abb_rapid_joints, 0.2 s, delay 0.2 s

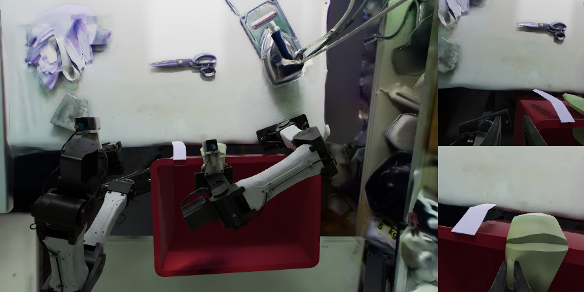R joints 98 98 102 -91 20 112, 11 2 241, 32 10 -94, -21 -96 -18, 9. L joints -33 62 89 -93 0 -21, 159 209 309, 35 -22 -91, -23 -96 15, 26. Camera 149 -20 1017, -12 -4 -99, -34 -94 8
T_ROB_R: MoveAbsJ [98.4,97.6,101.8,-90.9,19.7,111.5], vmax, fine, tool0;
T_ROB_R: g_MoveTo 8.8;
T_ROB_L: MoveAbsJ [-32.5,61.9,88.8,-92.6,0.1,-20.8], vmax, fine, tool0;
T_ROB_L: g_MoveTo 26.3;

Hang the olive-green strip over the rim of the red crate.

T_ROB_R: MoveAbsJ [99.4,99.2,99.6,-91.2,20.7,113.2], vmax, fine, tool0;
T_ROB_R: g_MoveTo 0.0;
